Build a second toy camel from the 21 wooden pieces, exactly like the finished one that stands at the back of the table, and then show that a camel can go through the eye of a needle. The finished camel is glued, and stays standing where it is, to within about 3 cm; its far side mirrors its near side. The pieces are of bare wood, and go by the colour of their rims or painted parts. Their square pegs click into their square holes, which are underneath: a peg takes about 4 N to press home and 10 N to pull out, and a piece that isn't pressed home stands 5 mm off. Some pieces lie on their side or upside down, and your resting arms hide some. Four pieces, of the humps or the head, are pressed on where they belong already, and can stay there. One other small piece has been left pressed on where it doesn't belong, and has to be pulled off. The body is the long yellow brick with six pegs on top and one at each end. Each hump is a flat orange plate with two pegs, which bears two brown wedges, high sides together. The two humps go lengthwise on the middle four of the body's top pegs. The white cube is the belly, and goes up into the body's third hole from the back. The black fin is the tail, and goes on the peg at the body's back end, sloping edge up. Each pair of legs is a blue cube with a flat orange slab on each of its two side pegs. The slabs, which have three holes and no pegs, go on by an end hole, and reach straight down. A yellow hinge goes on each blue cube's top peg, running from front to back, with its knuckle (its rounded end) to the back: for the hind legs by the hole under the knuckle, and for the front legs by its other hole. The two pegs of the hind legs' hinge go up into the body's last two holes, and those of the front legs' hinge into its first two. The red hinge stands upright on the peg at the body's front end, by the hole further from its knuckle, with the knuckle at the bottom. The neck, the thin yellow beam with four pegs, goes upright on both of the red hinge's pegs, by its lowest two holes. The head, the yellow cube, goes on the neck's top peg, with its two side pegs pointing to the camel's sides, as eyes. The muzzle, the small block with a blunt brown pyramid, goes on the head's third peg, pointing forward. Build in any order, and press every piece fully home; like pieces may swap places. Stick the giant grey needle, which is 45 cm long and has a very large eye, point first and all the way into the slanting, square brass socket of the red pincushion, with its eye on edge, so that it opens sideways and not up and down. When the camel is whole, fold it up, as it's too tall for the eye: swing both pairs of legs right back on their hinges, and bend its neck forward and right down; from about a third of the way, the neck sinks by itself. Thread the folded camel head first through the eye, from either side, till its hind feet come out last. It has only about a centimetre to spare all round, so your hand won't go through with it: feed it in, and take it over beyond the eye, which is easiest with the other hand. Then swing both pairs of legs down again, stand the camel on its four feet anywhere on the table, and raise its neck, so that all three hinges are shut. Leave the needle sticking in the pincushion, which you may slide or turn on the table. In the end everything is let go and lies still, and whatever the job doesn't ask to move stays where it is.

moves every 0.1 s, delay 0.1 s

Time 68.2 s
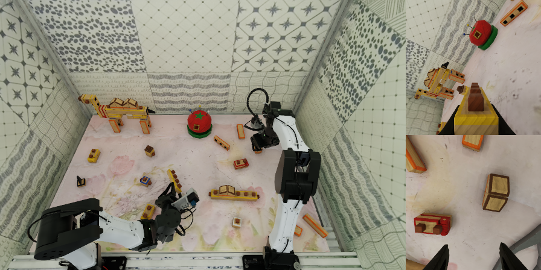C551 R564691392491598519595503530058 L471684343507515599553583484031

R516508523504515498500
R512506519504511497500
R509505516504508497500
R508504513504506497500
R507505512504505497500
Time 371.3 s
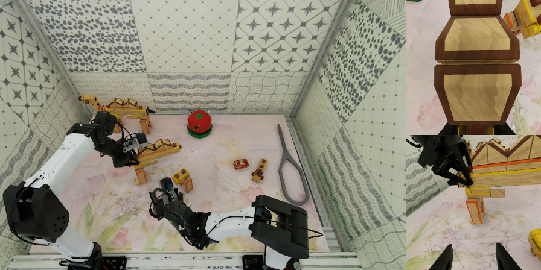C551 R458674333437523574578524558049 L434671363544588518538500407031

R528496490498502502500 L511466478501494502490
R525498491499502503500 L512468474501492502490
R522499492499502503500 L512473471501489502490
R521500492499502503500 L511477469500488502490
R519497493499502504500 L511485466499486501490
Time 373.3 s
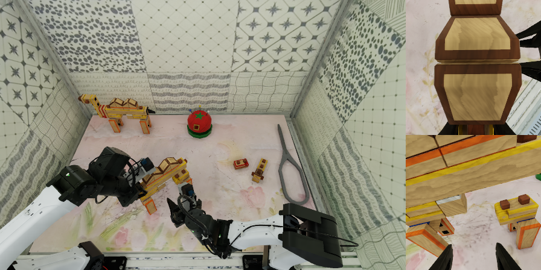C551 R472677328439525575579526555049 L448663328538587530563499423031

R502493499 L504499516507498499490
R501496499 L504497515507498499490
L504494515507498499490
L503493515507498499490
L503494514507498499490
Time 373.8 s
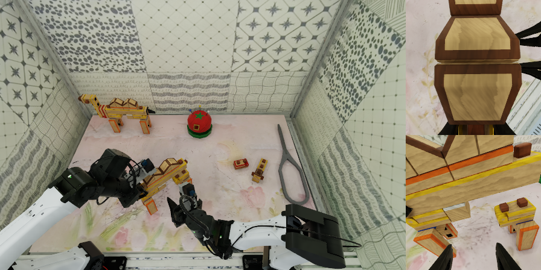C551 R472675328439523576579528555049 L448665328539587531563499423031

L503494514507498499490
L503494514507498499490
L503494514506498500490
L503494514506498500490
L503494514506498500490
L503494514506498500490
L503494514506498500490
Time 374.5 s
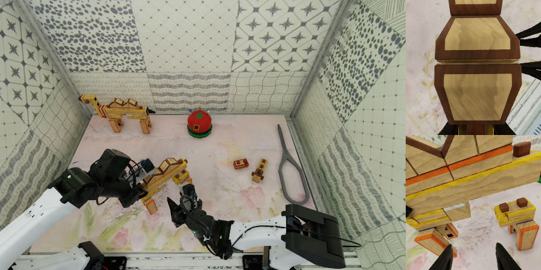C551 R472675328439523576579528555049 L448665328539587531564500423031

L503494513506498500490
L503495511505498499490
L503496508503499499490
L502497505
L501498504
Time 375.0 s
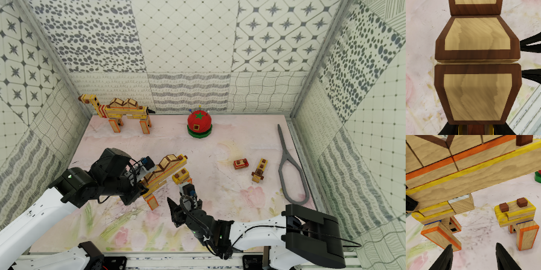C551 R472675328439523576579528555049 L449664331538585535565503424031

L501498503
L501498503
L501498503
L501498503
L501498503
L501498503
L501498503
L501498503
L501498502
L501498501
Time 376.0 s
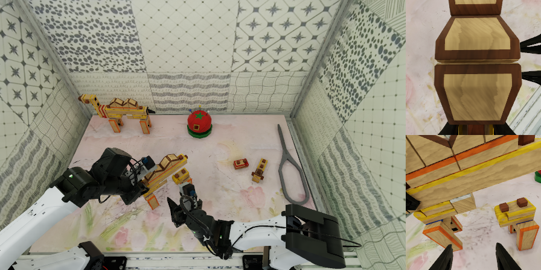C551 R472675328439523576579528555049 L449664331538585535565503424031

L500497501
L500497501
L500497500
L499505499500500500490
L498513499499500501490
L499519498
L499523496497500501490
L498521495
L499516496
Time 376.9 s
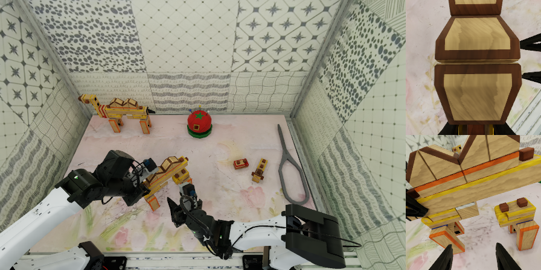C551 R472675328439523576579528555049 L449669331537586534565502424031

L500511497
L500509496499501499490
L500508497
L500508496
L500510494
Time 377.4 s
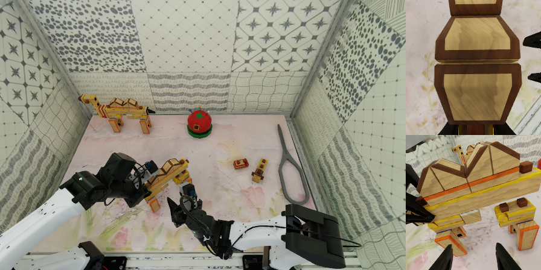C551 R472675328439523576579528555049 L450672332537586534565502424031

L500510494498502499490
L500510494
L500509494498501498490
L500507494
L500505494
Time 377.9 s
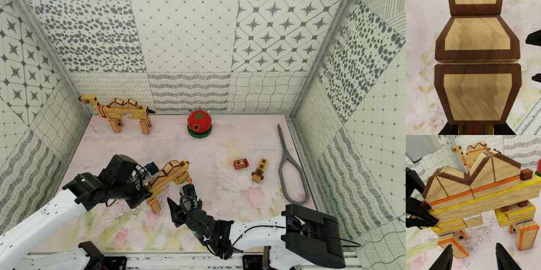C551 R472675328439523576579528555049 L450675332538586533564501424031

L500503495
L500502495
L499503494
L499503494
L499503494
L499503494
L499503494
L499503494
L499503494
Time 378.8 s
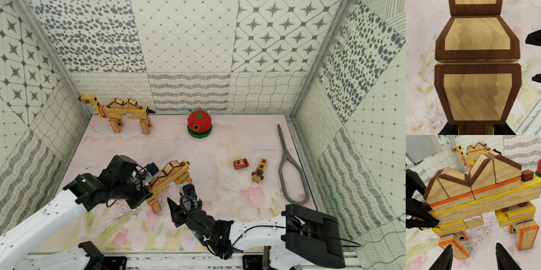C551 R472675328439523576579528555049 L450675331539586533564501423031

L499502496
L499502498
L499502498
L499502499
L499502499
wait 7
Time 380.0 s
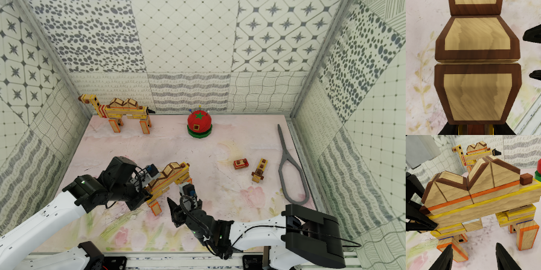C551 R472675328439523576579528555049 L450676330539586532564500423031

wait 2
L499500500
L498500500
L499501499
hold
L500502499
hold
L500501500
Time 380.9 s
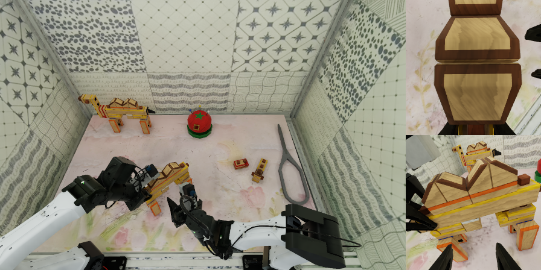C551 R472675328439523576579528555049 L449676330539586532564499423031

L500502499
L500502499
L500502500
L500502500
L500503500
L500503500
L500504500
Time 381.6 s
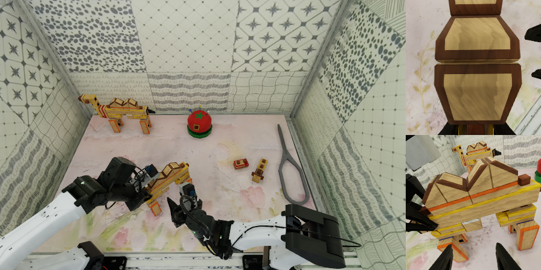C551 R472675328439523576579528555049 L450676330540586533564499423031

L500504499
L499504499
L499504500
L499502500
L500502501
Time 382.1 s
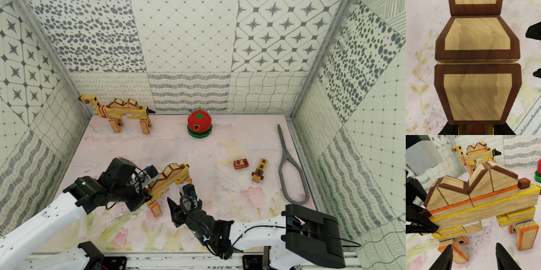C551 R472675328439523576579528555049 L450677330540586532564499423031

L500502501
L500502501
L500502501
L499503500
L499503500
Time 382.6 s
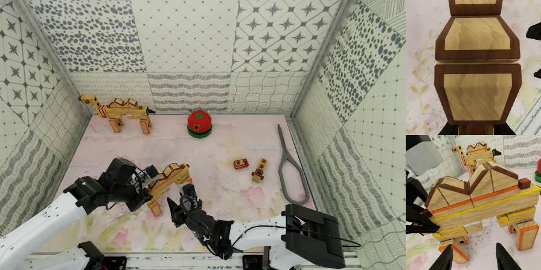C551 R472675328439523576579528555049 L450677330540586532564499423031

L499503500
L499503500
L496507497499500503490
L494510495498500504490
L493513494496500505490
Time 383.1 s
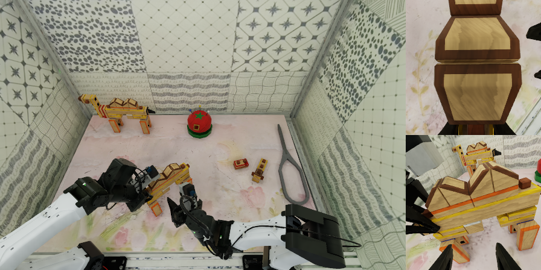C551 R472675328439523576579528555049 L450678330540585533564499423031

L493513493496500505490
L491515492495500506490
L490517490494500507490
L488519489493500508490
L487521487492500509490
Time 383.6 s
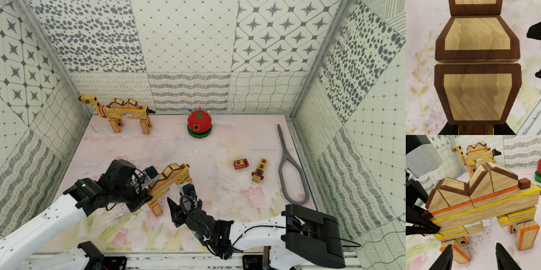C551 R472675328439523576579528555049 L450678330541585533564499423031

L487520487492500509490
L487520487492500509490
L487520488492500509490
L487520487492500509490
L487520487492500509490
L487520487492500509490
L487520488492500509490
L487520488492500509490
L488519487491500509490
L487519487491500509490
L487519487492500509490
L487519488492500509490
L487519488492500509490
L488519487491500509490
L487519487491500509490
L487519487492500509490
L487519488492500509490
L487519488492500509490
L488519487491500509490
L488519487491500509490
L487519487492500509490
L487519487492500509490
L487519487491500509490
L488520487491500509490
L488519487491500509490
R500494501499500499500 L491514491494500507490
R500489502 L494508494496500504490
R500478504499499498494 L496504495497500503490
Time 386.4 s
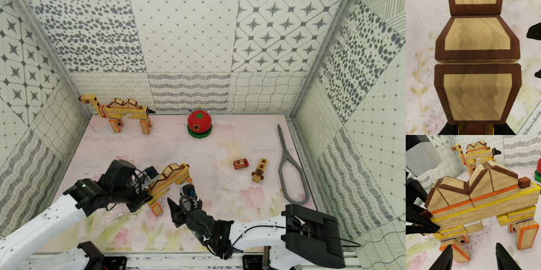C551 R473676328440525576580526555049 L450678330541585533564499423031

R499464506499499499494 L497501497498500502490
R498454507498498498491 L497502497
R501453509497498495494 L497502497
R503455510496498492490 L497502497
R505459509495498490493 L497502497
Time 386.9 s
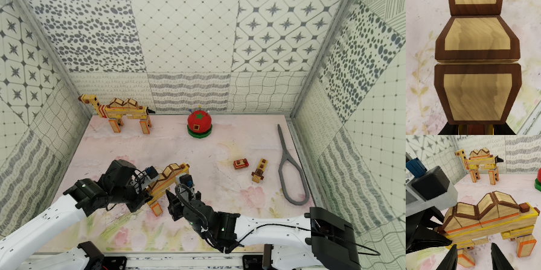C551 R471659330438527574579527556035 L450678330541585533564499423031

R505471506496498490500 L497502497
R507472505495497490493 L497502497
R508470506495497489493 L497502497
R507468506496497492500 L497502497
R506463507496497493493 L498502497
